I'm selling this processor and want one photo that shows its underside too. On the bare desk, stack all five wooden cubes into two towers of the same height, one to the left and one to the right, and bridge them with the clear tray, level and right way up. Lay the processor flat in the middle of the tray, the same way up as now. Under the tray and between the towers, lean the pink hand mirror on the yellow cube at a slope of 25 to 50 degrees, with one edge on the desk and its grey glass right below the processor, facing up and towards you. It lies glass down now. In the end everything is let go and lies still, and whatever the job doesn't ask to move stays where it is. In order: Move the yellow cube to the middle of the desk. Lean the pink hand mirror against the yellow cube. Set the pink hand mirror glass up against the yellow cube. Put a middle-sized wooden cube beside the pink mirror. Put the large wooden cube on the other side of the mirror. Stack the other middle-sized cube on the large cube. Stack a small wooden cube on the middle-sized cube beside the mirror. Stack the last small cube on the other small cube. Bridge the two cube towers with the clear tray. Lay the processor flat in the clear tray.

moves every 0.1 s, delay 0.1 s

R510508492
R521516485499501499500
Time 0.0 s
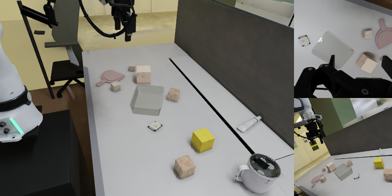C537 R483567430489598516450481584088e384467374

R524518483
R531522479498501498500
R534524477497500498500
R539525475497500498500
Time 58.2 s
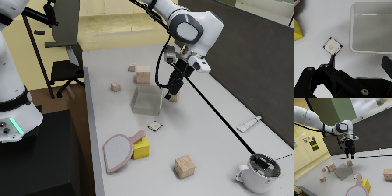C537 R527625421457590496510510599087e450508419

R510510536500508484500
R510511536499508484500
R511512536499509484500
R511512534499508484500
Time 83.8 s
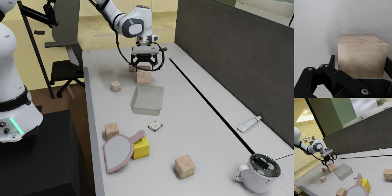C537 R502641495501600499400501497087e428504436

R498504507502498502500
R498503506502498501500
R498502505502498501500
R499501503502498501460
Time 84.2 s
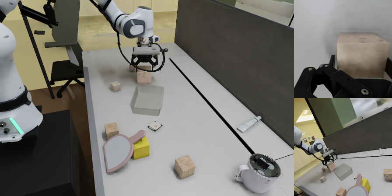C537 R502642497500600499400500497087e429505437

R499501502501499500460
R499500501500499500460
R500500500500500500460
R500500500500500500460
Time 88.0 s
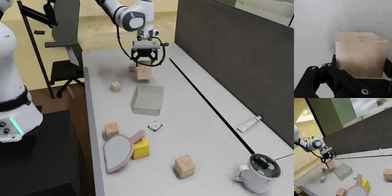C537 R502633496499600500400499497081e427499433

R497456456500509500490
R490455449500509501490
R483459446500509502490
R480470455500507502490
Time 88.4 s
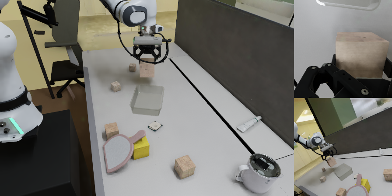C537 R506624487502600500400502505081e425493429

R478475455500508502490
R479478454500508502490
R480479450501509502490
R482481458501507502490
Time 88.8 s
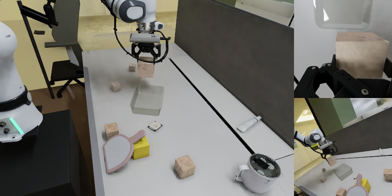C537 R504618475501600499401501514081e422486422

R483481457502508501490
R484482456502509501490
R484482452502510500490
R485485459502508500490
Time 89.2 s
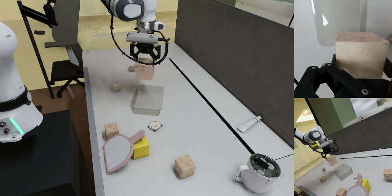C537 R504614462499600499403500522081e419481415

R484486459502508500490
R484486458502508500490
R485486453502509499490
R486488461503507499490
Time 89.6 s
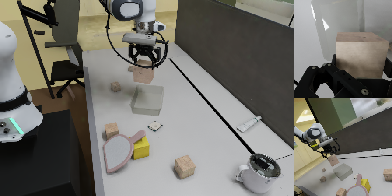C537 R503611452499600498405500530081e418477409

R485488460503508500490
R485489459503509500490
R486489454503510500490
R487491462503508499490
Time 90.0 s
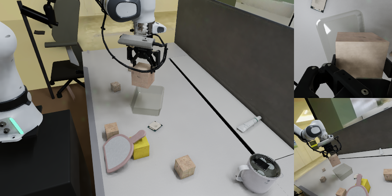C537 R502609438499600497408500540081e415473401

R486491461503508499490
R486492460503508499490
R486492457503509499490
R487493464504507499490
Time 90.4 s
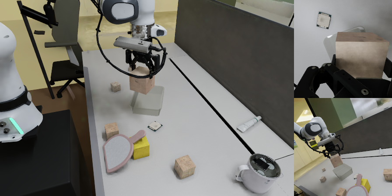C537 R502607425499600497412501548081e413471394

R487494464504508499490
R486494462504509499490
R487495458503510499490
R488495466504508499490
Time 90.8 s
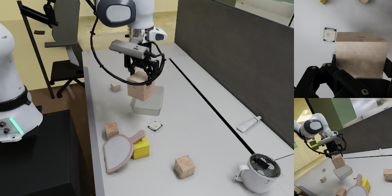C537 R501607412499600497417501556081e411469387

R488496466504508499490
R488497465504508499490
R488498460503509499490
R489498467503507499490
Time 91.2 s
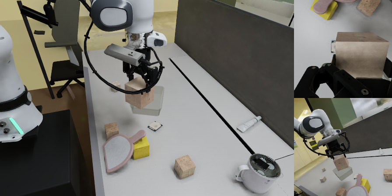C537 R500606399498600497423500563081e410468382

R489499467503508498490
R489499466503508498490
R489500461503509498490
R490500468504507498490
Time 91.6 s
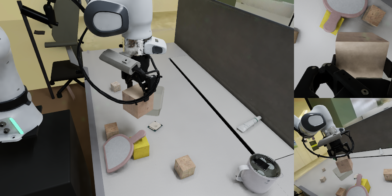C537 R499606387498600497429501570081e408468377

R490501468504508498490
R491502467503508498490
R491504462503508499490e493499491
R492503469503506499490
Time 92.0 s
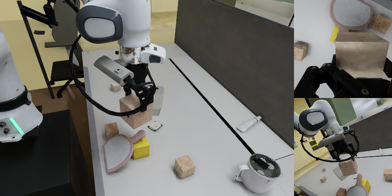C537 R498607375498600498437500577081e407468374

R492505467503506498490
R493508466503506498490
R493510462502507498490
R494510468502506499490
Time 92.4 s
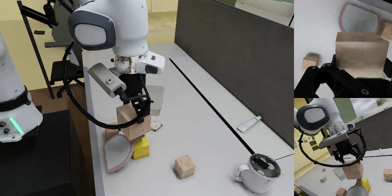C537 R497607363499600499444500583081e407468372

R495513467502506499490
R496514465502506499490
R497516459501507499490
R499513463500506499490
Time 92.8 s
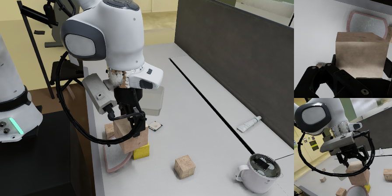C537 R496610352499600501452499588081e410469373

R500516462499506499490
R500520461499506499490
R499524457499506500490
R499521464499504500490
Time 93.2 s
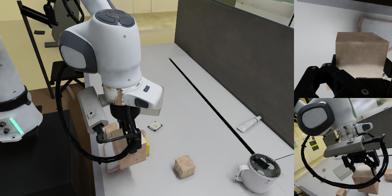C537 R495614341500600501460499592081e416470377

R500528468499504500490
R501535472499503500490
R501540474499503500490
R499541482
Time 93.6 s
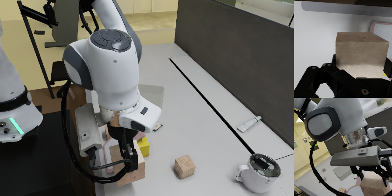C537 R495621332500600501466498594081e427475380

R498539492
R500528498
R500523503
R500519504e511508495
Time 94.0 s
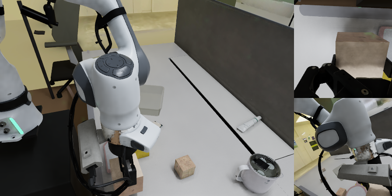C537 R494631330497600500467499595081e437481382

R499517504e509506493
R498512502
R498510501
R498509501
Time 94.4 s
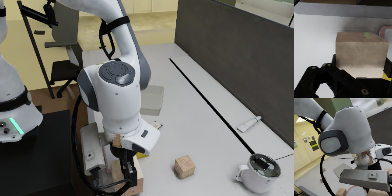C537 R494636332497600500467499594081e440483381

R498509502
R498510502
R498510502
R497510501
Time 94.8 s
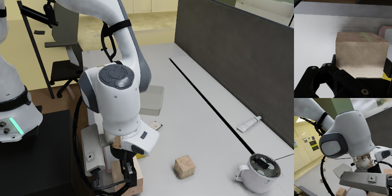C537 R494638333498600500467499594081e441484381

R498508500
R498505499
R499503498
R499501498
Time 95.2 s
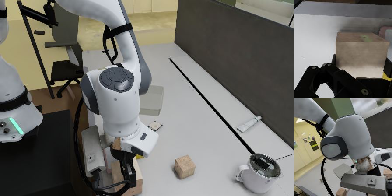C537 R493640333497600500467499594081e443485381

R499501498
R498501498
R498501499
R497500499
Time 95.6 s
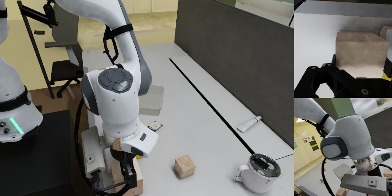C537 R494640333499600500467499594081e443485381

R498500500
R498500501
R498500502
R498500502
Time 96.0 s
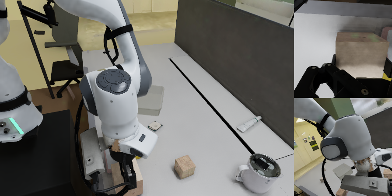C537 R493640333499600500466499594081e443485380

R498499501
hold
hold
hold
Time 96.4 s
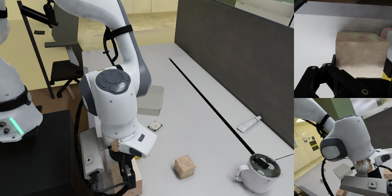C537 R493641333499600500466500594081e443485380

hold
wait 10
R499503501
R499506502
R499506502
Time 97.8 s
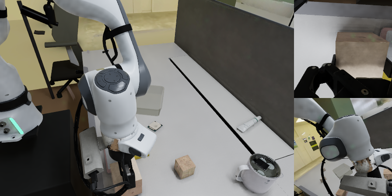C537 R493640333499600500466499594081e442485380

R500505502
R501505501
R501505501
R502505500
R502505500
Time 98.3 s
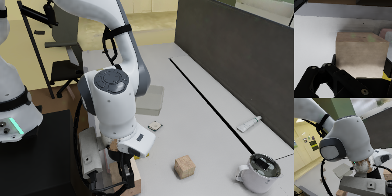C537 R492641333499600501466499594081e442485380

R501504500500500500514
R501504499500500500507
R500504497500500500507
R500503497
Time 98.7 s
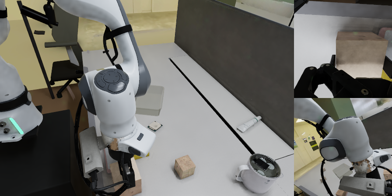C537 R493641334500600501466499594086e443485380

R500503498
R501503499
R501502500
R502502500
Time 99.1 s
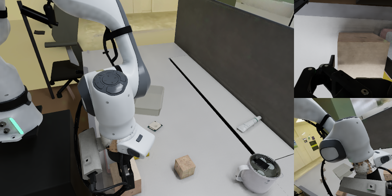C537 R492641333500600501466499594088e443485380

hold
hold
hold
R500486500
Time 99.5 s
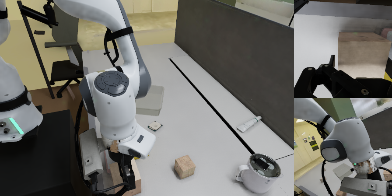C537 R493642333500600500466499594088e443486380

R500472500
R507454503
R513440509
R524450517502501500500
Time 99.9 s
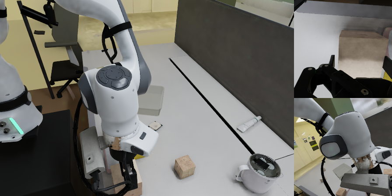C537 R495636331499600498465502594088e441484381

R531466523503500500500
R535484523503500501500
R524495515502500503500
R526502512500500503500
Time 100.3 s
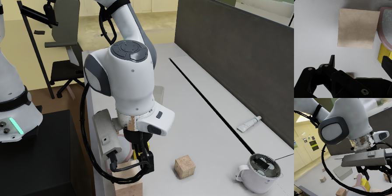C537 R506626336503600500463501593088e435480383

R530508511500500504500
R537510513500500504500
R529510510500501503500
R532512509500501503500
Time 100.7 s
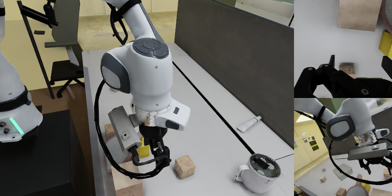C537 R515626340502600500461500592088e440483386

R534514509500501503500
R540514511501501503500
R531512508501502502500
R531515508501502502500
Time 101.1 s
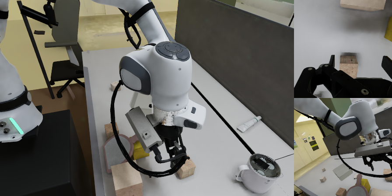C537 R526630344502600500459501591088e446489388

R530516507501502502500
R530516508501502503500
R528515507501502503500
R521511505e514517497
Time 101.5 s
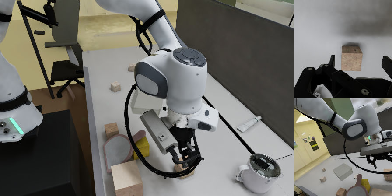C537 R534634347501600500459500591088e452495389

R515512503
R509512502
R505511501
R504509501500502502500
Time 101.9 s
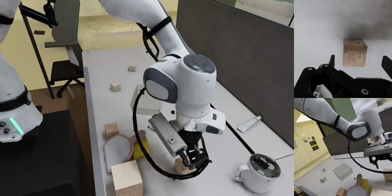C537 R539638348501600501459500591088e456500389

R504508501
R504507501
R504507501
R504507501
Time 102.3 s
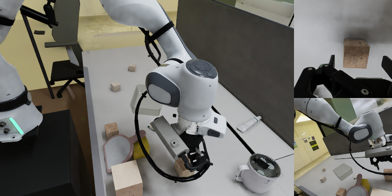C537 R540641348500600501458500591088e458502389

R503504501
R502502501
hold
R501498500
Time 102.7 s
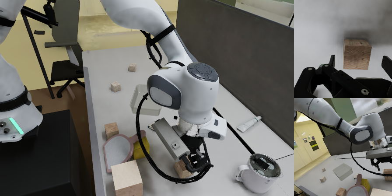C537 R541643348500600501458499591088e459504389

R501497500
R500497500
R500498500
R499498500
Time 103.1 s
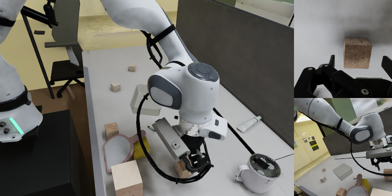C537 R541643348500600501459500591088e459504388

R499499500
R498499500
R498499500
R498499500
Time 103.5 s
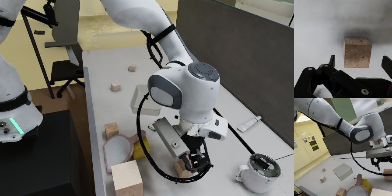C537 R542643349500600501461499592088e459504388

R498499500
hold
hold
hold
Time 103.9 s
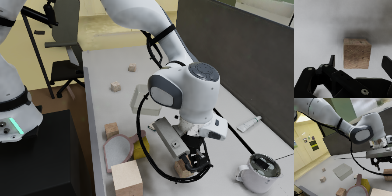C537 R541643349500600501460499592088e459504388

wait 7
R500504500
R500511500
R500516499
R500522499
R501520499
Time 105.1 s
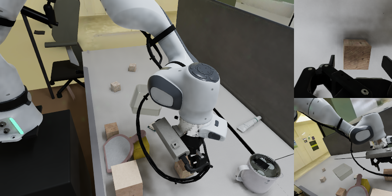C537 R541644349499600501460499592088e459504388

R504517499
R506512499
R507509499
R507508499
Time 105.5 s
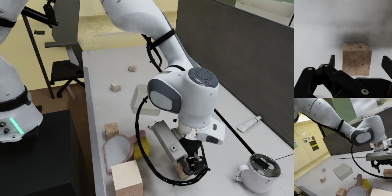C537 R540646349498600501460498592088e460506388

R506508499
R505508499499499498460
R504507499499499498460
R503504499500499499460
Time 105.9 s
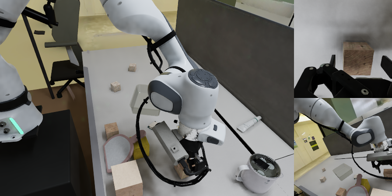C537 R541648349499600501460499592080e461507388

R502501499500499499460
R501499499500499499460
R500498500500499500460
R499499500500500500460
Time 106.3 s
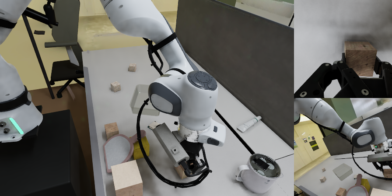C537 R542649348500600500460500592051e461508388

R499499500500500500460
R499499500500500500460
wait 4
R497482500
R495465500
R479448497
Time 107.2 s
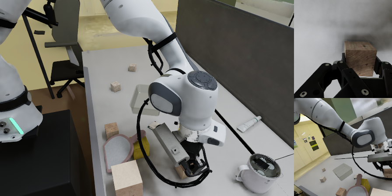C537 R542648348500600500460500592051e460507388

R461435497501501501490
R439436497501502503490
R445452502502501503490
R437458503503502503490
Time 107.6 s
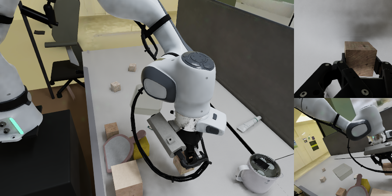C537 R537633344502600498461502592051e453497388

R438468503502501503490
R437472500501501503490
R439475500
R452480502
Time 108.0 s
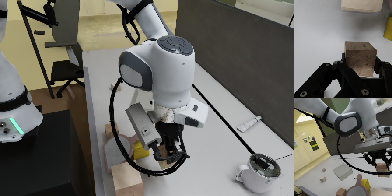C537 R522625342500600500463500593051e443486387

R453483502501501500490
R452484501500502500490
R448485498
R457487501
